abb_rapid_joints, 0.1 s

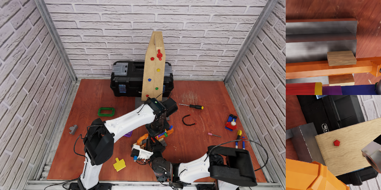R joints 81 101 32 58 64 -59, 213 23 142, 96 27 -9, 18 -33 93, 23. L joints -52 113 102 -71 1 -80, 248 -20 129, 6 -12 -99, 46 -88 13, 0. Camera -116 65 887, 63 -1 -78, 1 -100 1
T_ROB_R: MoveAbsJ [80.5,101.0,32.2,57.6,63.6,-58.8], vmax, fine, tool0;
T_ROB_R: g_MoveTo 23.0;
T_ROB_L: MoveAbsJ [-52.1,113.3,101.6,-70.8,0.9,-80.2], vmax, fine, tool0;
T_ROB_L: g_MoveTo 0.0;

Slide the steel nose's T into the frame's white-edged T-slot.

T_ROB_R: MoveAbsJ [79.7,101.2,32.3,58.6,61.7,-59.9], vmax, fine, tool0;
T_ROB_R: g_MoveTo 16.7;
T_ROB_L: MoveAbsJ [-52.1,113.3,101.6,-70.8,1.0,-80.2], vmax, fine, tool0;
